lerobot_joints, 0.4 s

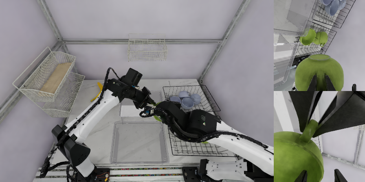R joints 61 77 84 -61 49 -40, 259 -94 317, 85 -2 -52, 52 -9 85, 42. L joints -37 100 106 -60 35 -75, 286 -32 292, 5 -75 -66, 40 -59 70, 11. Camera -55 59 796, 64 -1 -76, -1 -100 1
{"right_j1.pos": 61.3, "right_j2.pos": 76.7, "right_j3.pos": 84.1, "right_j4.pos": -60.7, "right_j5.pos": 49.4, "right_j6.pos": -40.2, "right_grip.pos": 45, "left_j1.pos": -36.6, "left_j2.pos": 99.7, "left_j3.pos": 106.3, "left_j4.pos": -59.5, "left_j5.pos": 34.9, "left_j6.pos": -74.8, "left_grip.pos": 12}

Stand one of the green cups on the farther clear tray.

{"right_j1.pos": 58.3, "right_j2.pos": 75.9, "right_j3.pos": 82.3, "right_j4.pos": -55.1, "right_j5.pos": 45.5, "right_j6.pos": -43.4, "right_grip.pos": 46, "left_j1.pos": -36.6, "left_j2.pos": 99.7, "left_j3.pos": 106.3, "left_j4.pos": -59.5, "left_j5.pos": 34.9, "left_j6.pos": -74.9, "left_grip.pos": 0}
